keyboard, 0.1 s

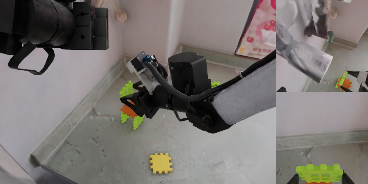R -29 382 385, -77 36 52, 55 -1 83, 54. L -118 180 346, 4 55 84, 100 1 -6, 92. Camera 494, -2 70 71, 100 2 0

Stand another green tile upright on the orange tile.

R> a1 f1 x5
